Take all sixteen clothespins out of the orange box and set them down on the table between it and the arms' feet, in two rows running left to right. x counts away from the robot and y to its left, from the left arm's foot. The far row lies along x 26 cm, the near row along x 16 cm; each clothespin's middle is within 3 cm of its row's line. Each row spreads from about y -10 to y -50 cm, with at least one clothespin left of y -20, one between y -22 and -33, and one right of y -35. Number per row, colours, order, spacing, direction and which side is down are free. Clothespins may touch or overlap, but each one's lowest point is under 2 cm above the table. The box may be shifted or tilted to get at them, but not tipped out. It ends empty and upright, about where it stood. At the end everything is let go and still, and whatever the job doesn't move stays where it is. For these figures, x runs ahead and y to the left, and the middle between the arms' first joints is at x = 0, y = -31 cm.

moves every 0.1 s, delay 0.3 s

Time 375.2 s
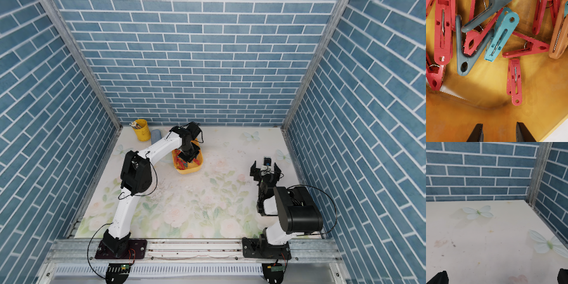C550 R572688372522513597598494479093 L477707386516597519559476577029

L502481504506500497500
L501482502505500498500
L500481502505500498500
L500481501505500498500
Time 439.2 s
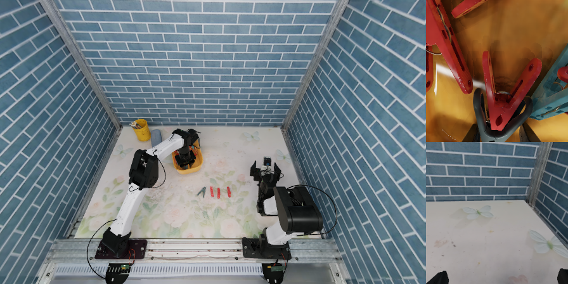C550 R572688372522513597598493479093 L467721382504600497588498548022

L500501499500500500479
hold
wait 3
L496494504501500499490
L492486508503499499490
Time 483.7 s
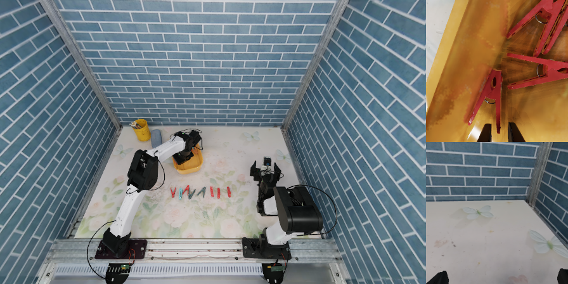C550 R572688372522513597598493479093 L457720392474593525576504565015

L498493505
L498493504
L499491504
L500490503
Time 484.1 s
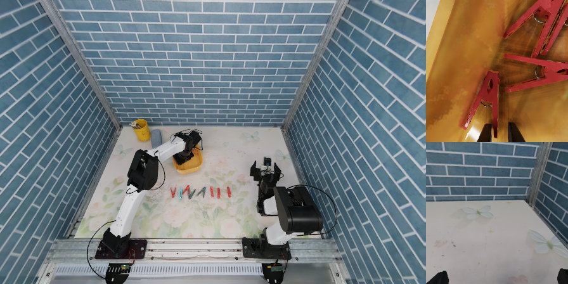C550 R572688372522513597598493479093 L457720392475593526577503564015

L501490502
L501492501
L501496500
hold
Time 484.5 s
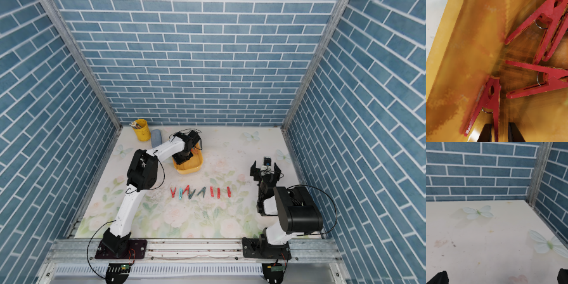C550 R572688372522513597598493479093 L456719393475593527576502564015

L500503499
L500503499
L500502499
L500502499
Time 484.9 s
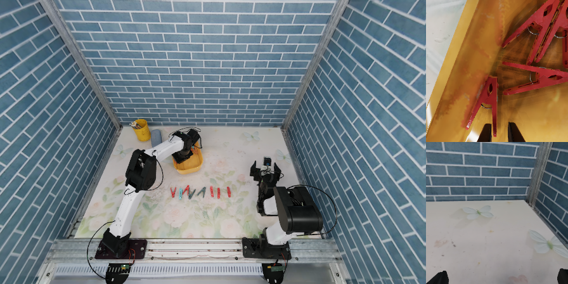C550 R572688372522513597598493479093 L457718394476593528576500564015

L500502499
L500503499
L500502499
L500502499
L500502499
L500502499
L500502499
L500502499
L500502499
L500505499498500501500
L500508498
L500510498
L500512498497500501500
L500515498497500501500
L500517497496500502500
L499518497496500502500
L499517497496500501500
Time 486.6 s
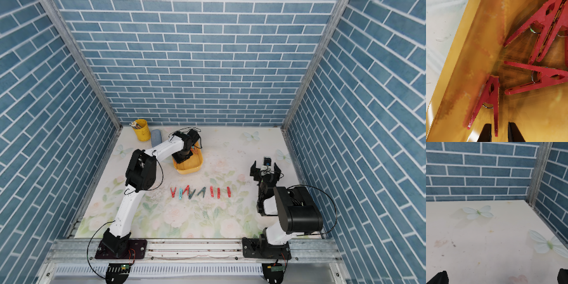C550 R572688372522513597598493479093 L456718393476593527576501564015

L500515498497500501500
L500514498497500501500
L500517497496500501500
L500519497496500501500
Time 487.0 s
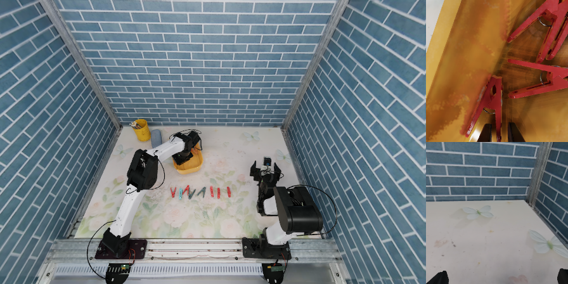C550 R572688372522513597598493479093 L456721393474593525576503564015

L499522496495500502500
L500500500500500500500
hold
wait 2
L500501500500500500484
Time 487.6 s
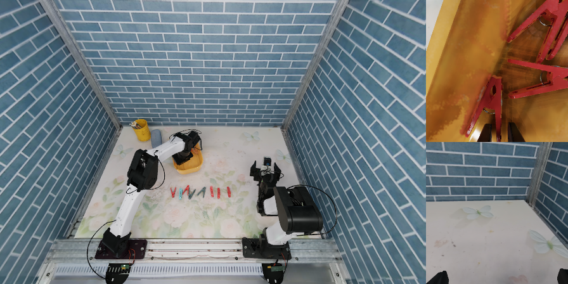C550 R572688372522513597598493479093 L456721393474593525576504564015

L500501500500500500484
hold
hold
hold
hold
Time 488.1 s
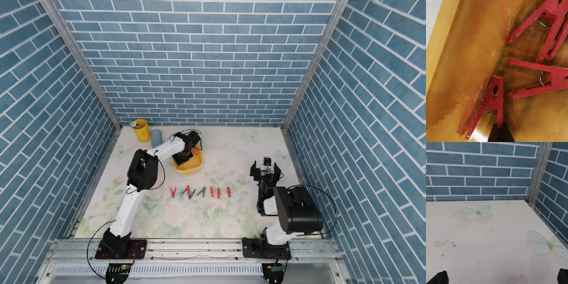C550 R572688372522513597598493479093 L456721393474593525576504564002

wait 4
L501491501502500499498
L502481503504500498498
L504464505508500497498
L506447508512501495498
L505426503510503495498
L503414498507506496498
L497423477502510498498
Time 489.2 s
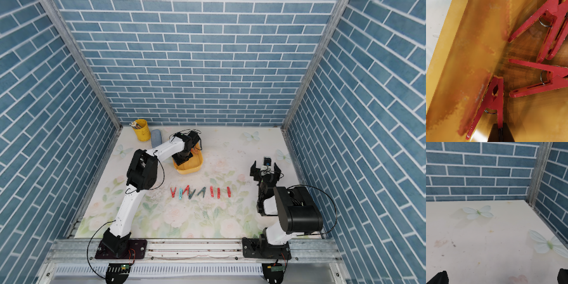C550 R572688372522513597598493479093 L456718393475593527576501564002

L491437456499513500498
L485466434495515501498
L487486430495517500498
L491506435497519498498
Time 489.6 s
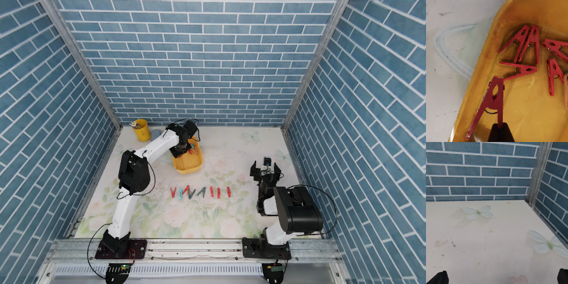C550 R572688372522513597598493479093 L455697389480592534580496559002

L495516444499519497498
L499523452501519495498
L501526457502519494498
L503529465503518494498
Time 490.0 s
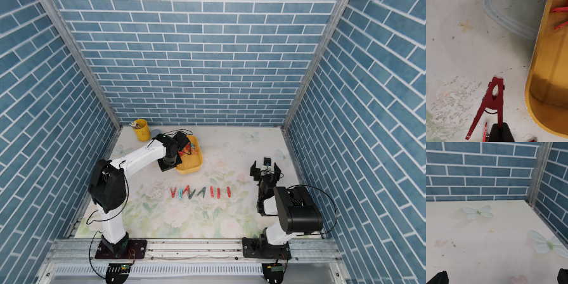C550 R572688372522513597598493479093 L446698362482595526589505545002

L505529472503517494498
L509526485504515494498
L511522494504513493498
L513516503505509493498
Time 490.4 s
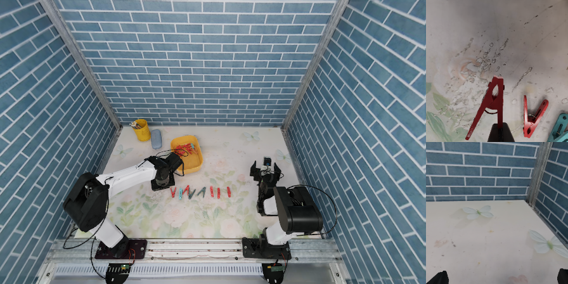C550 R572688372522513597598493479093 L441710343486596524596506529002

L514511508506506494498
L514504511506504495498
L513502510505503496498
L510500508503502497515
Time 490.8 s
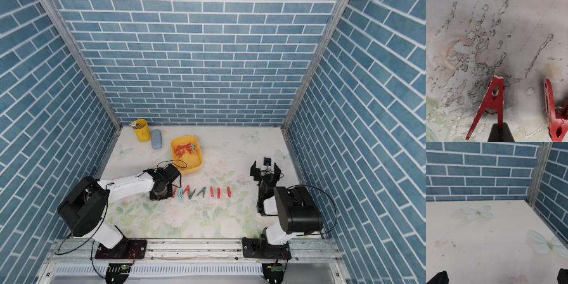C550 R572688372522513597598493479093 L441719339491597524598505519002

L508501506502501498515
L507501504501501498511
L506501504
L506500503
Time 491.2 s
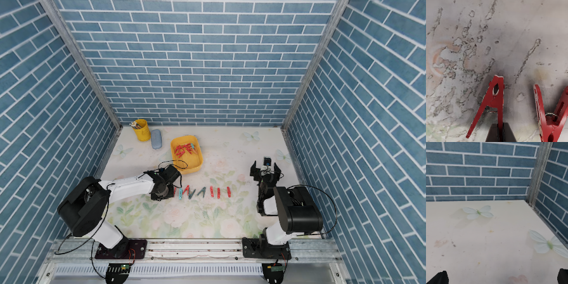C550 R572688372522513597598493479093 L443720340493596527598502518015

L505500503
L504500503
L504499502
L503498502
